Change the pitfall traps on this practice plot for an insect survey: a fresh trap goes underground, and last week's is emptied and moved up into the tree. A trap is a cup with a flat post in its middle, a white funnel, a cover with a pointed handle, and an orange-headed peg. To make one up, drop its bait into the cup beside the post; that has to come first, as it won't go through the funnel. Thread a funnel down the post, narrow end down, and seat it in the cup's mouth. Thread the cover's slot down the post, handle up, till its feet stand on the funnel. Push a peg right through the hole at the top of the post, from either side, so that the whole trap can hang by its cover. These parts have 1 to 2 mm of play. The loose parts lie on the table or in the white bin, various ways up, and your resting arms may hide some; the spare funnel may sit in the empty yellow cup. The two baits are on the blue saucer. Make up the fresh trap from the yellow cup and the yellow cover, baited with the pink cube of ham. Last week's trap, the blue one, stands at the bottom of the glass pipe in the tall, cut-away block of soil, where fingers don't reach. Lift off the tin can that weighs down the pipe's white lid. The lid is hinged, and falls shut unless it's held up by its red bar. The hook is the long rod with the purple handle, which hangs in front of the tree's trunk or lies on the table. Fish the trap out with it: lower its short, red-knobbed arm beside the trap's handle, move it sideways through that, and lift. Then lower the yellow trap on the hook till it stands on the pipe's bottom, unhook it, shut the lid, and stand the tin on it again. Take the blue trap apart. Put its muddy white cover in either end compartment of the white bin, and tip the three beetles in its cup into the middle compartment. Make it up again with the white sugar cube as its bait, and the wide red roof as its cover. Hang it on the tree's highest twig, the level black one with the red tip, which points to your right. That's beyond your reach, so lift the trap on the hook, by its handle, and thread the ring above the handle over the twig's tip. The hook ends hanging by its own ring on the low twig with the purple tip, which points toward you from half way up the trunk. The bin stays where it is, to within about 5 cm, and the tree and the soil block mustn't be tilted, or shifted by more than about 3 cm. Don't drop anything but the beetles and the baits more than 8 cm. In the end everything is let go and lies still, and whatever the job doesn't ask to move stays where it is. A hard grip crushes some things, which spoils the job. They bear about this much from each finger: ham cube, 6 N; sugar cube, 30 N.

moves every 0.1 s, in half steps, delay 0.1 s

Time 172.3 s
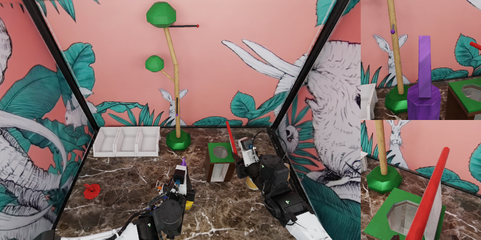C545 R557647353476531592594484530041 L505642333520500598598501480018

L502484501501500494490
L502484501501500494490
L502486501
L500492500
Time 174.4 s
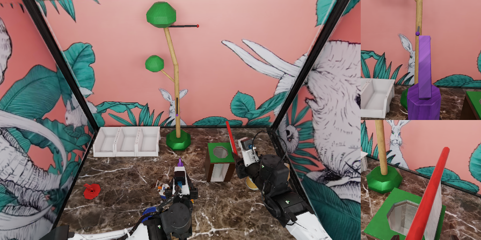C545 R557647353476531592594484530041 L502640332499499600600496501018

L509504500499496506490
L513506501499498506490
L518506501498498508490
L518506501498498508490
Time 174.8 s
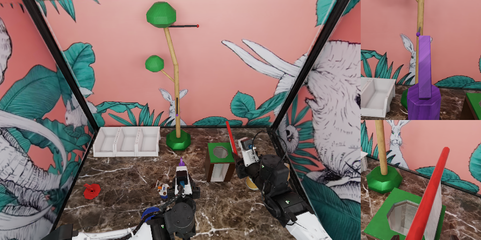C545 R557647353476531592594484530041 L504640332497499600600495503018

L518508501498500508490
L518510501500500509490
L512512500500500509490
L509510500500500509490
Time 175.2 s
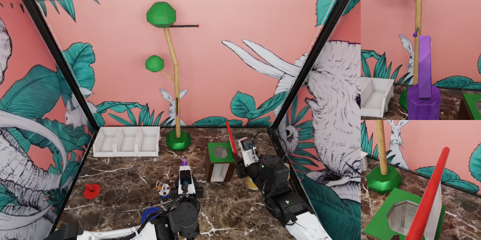C545 R557647353476531592594484530041 L506640333496499600600495504018

L504506500499500506490
L503504499499500506490
L503506499499500506490
L503506499499502506490
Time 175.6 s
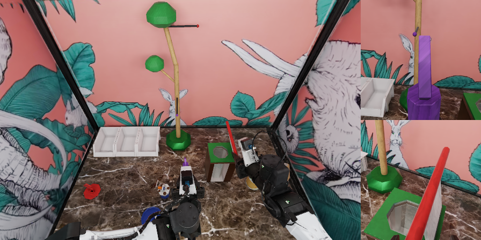C545 R557647353476531592594484530041 L506640333496498600600496504018

L503506499499502506490
L502506501499500506490
L502506501499500506490
L502506501
L502506501
L502504501
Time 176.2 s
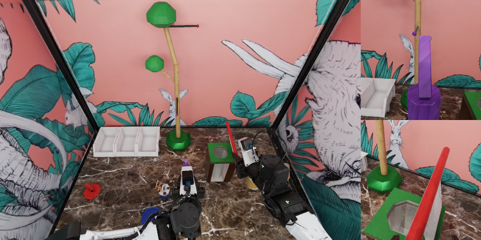C545 R557647353476531592594484530041 L506640333496499600600498504018

hold
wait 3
L500496500
L497492501
L497484501499500502490
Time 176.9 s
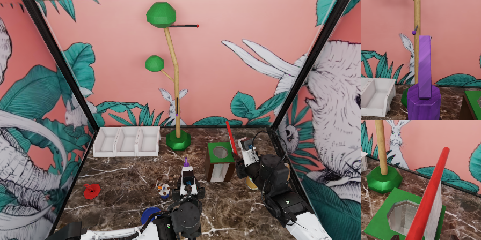C545 R557647353476531592594484530041 L507641333496499600600499504018

L497476501
L496464500
L494456499500500500490
L492440498500500496490
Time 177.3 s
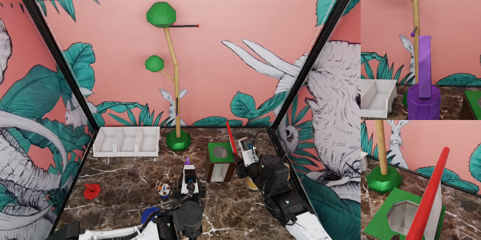C545 R557647353476531592594484530041 L507639333496500600600501504018

L489424496502500492490
L486436497502500492490
L484456496502500492490
L484474496501500494490
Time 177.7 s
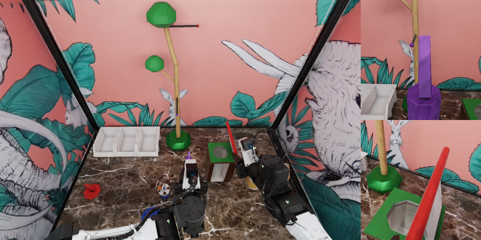C545 R557647353476531592594484530041 L508632333496500600600501504018

L486480497
L488478498502500492490
L486476497503500490490
L489476496503500490490
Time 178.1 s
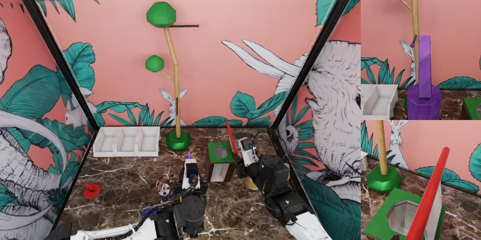C545 R557647353476531592594484530041 L508632333496500600600503504018

L490482497502500492490
L497490498
L500496500
hold
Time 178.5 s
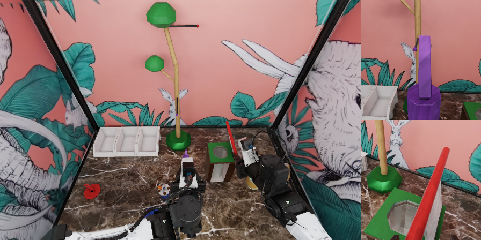C545 R557647353476531592594484530041 L506629333496499600600500504018

hold
hold
hold
hold
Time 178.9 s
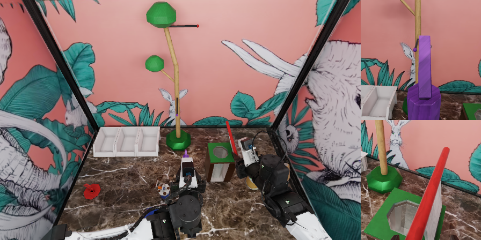C545 R557647353476531592594484530041 L506629333496499600600499504018

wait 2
L493480492500504504490
L484458484498508508490
L472428473500512509490
L463408468501512507490
L465402469501516507490
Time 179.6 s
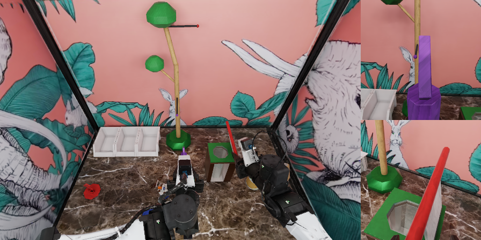C545 R557647353476531592594484530041 L503621330499498600600497501018

L475408472500518512490
L494412483504528514490
L510412490505536515490
L532412504511546513490
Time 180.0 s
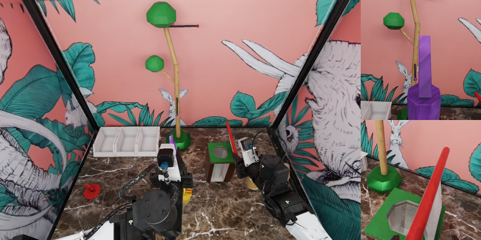C545 R557647353476531592594484530041 L498603326505496600599491495018

L548408513512554511490
L559414526515558511490
L575422534517562510490
L590436540517562510490
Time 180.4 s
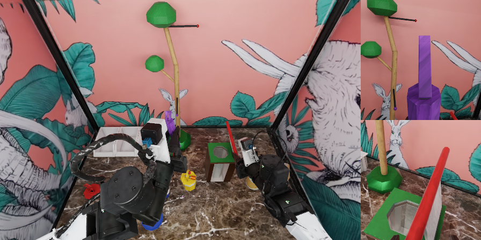C545 R557647353476531592594484530041 L499580328528485595595489471018

L598442542518564508490
L598458554517558507490
L592470564516552504490
L591496570515544502490
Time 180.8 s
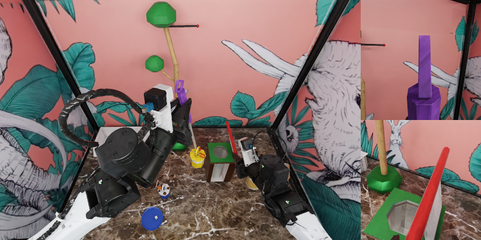C545 R557647353476531592594484530041 L507566338548475584586493449018

L591516575516536500490
L590544572512530500490
L583554568513524498490
L575560563508518498490
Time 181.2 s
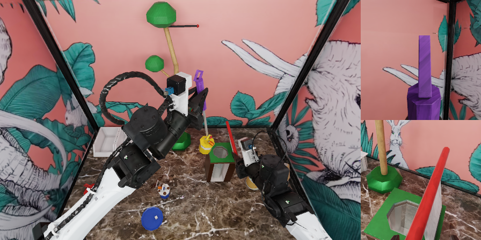C545 R557647353476531592594484530041 L520570351560472575577498437018

L572570564504514500490
L566560554502508501490
L560550541
L553534523
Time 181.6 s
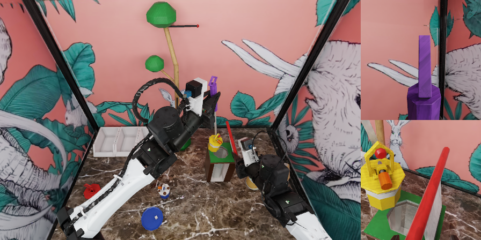C545 R557647353476531592594484530041 L529579358565472571574500432018

L549514512502504497490
L531494502506502494490
L516490500504500493490
L504494505503498495490
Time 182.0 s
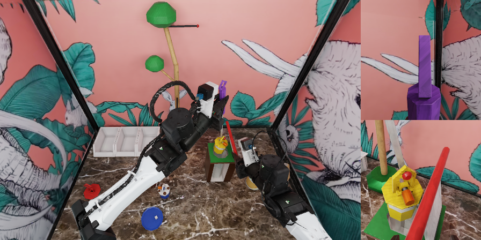C545 R557647353476531592594484530041 L537584361567474570572500431018

L502498508
L502498508
L502500508
L504502509
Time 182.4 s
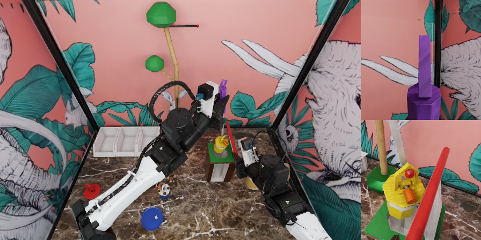C545 R557647353476531592594484530041 L537583361567473569572500431018

L502504508
L502504505
hold
hold
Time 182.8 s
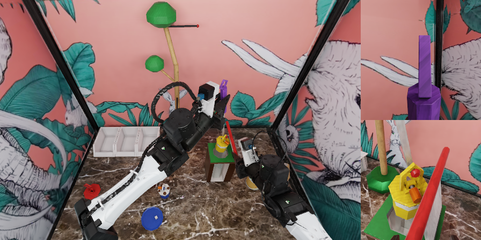C545 R557647353476531592594484530041 L538584362566472570572499431018

hold
hold
hold
hold
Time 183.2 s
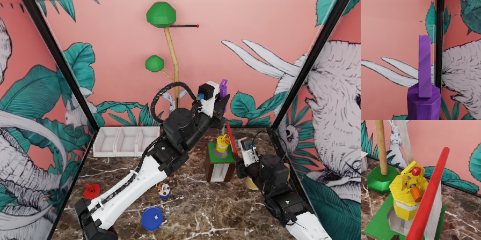C545 R557647353476531592594484530041 L537584362566472570573499431018

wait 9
L500506500
L501510503
L500516504
L498516503499502502490
L499516502
L498512499498502499490
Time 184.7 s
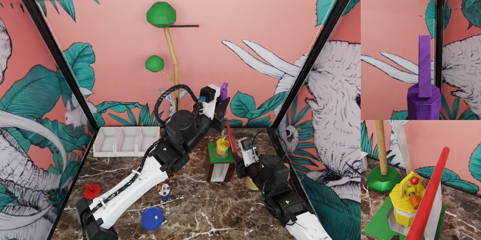C545 R557647353476531592594484530041 L539588363566475570573500431018

L497510498
L496508500499502497490
L496510500501502498490
L496508500501502498490
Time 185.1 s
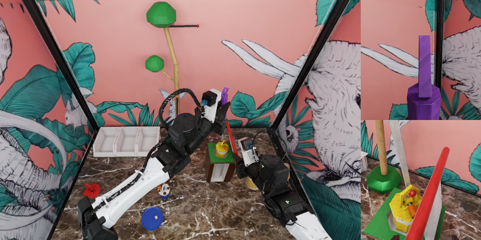C545 R557647353476531592594484530041 L540593364567477571573500431018

L496510500501502498490
L494506499501502498490
L495502497
L493498496502502497490
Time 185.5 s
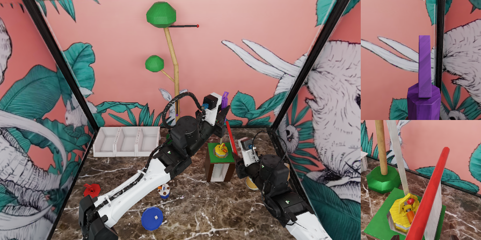C545 R557647353476531592594484530041 L541598365567480571573500431018

L493496496502502497490
L493498496501502498490
L495498497
L493494496
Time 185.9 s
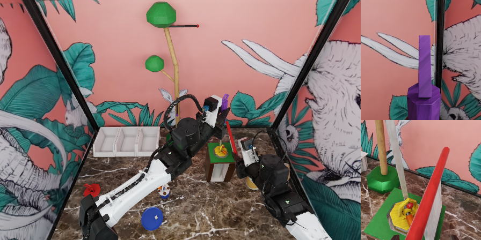C545 R557647353476531592594484530041 L541600365567481571573500431018

L493490496
L491488495
L491486495
L491486495
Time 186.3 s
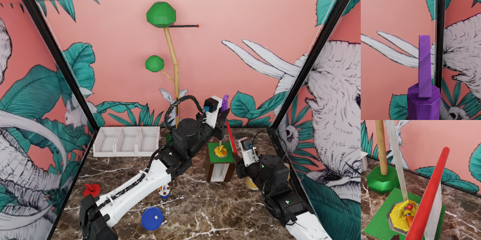C545 R557647353476531592594484530041 L541601365567481571573500431018

L491486495
L491486495
L494486494
L493484492
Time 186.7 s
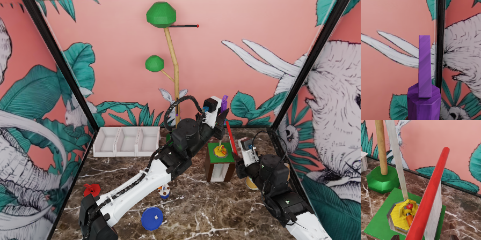C545 R557647353476531592594484530041 L541602366568481571573500431018

L493484492
L494486494
L498492496
hold
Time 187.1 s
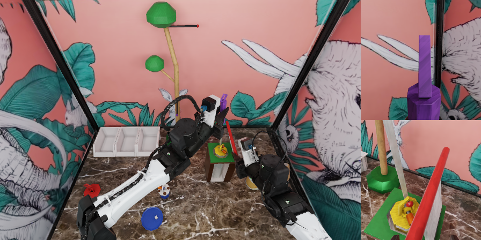C545 R557647353476531592594484530041 L540599365568479571572500431018

L503506502
L503506502
L503506502
L503506502
L503506502
L503506502
L503506502
L503506502
L502508504
L504510505
L504512505
L504516505496500502490
L505520507
L507524508
L507530508
L508534509495500504490
L508534509
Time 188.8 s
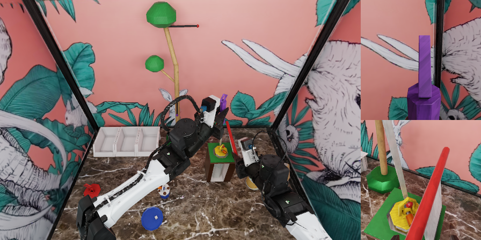C545 R557647353476531592594484530041 L540600365568480571572499431018

L508530509
L508528509496500502490
L507524508
L507520508
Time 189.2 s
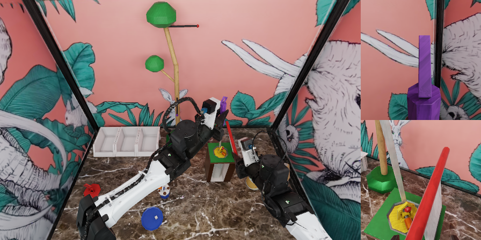C545 R557647353476531592594484530041 L540603365568481571572499431018

L507520508
L507520508
L507520508
L507520508
L507518508
L505518507
L503516506
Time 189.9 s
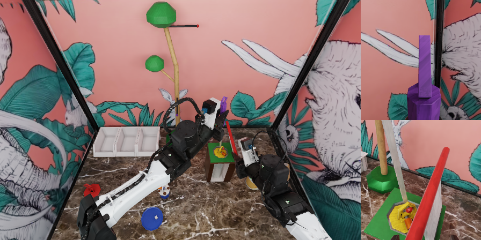C545 R557647353476531592594484530041 L541603366568481571572499431018

L501510503
hold
L498496499
L498494499
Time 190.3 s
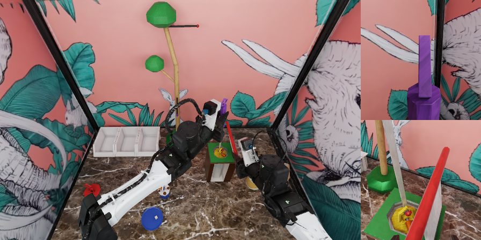C545 R557647353476531592594484530041 L541606366568483571572499431018

L498494499
L498494499
L498494499
L499494497
L499494497
L499494497
L499494497
L503508502
L507522504499500502490
L511542509495500504490
L517564514494500506490
L521580519493500508490
L522586522493500508490
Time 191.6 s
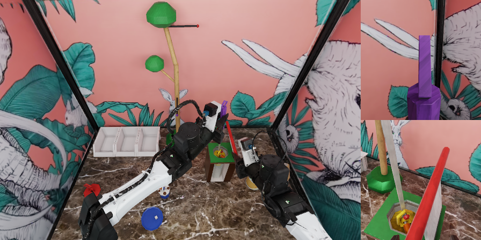C545 R557647353476531592594484530041 L542610367568486571572499431018

L520584521494500506490
L517576519495500504490
L513568517496500502490
L512560516496498502490
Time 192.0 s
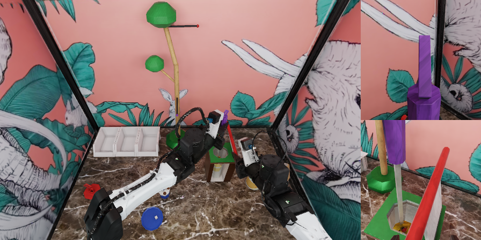C545 R557647353476531592594484530041 L545624370569493572572500431018

L509546512
L508538509
L507534508498498499490
L506534510
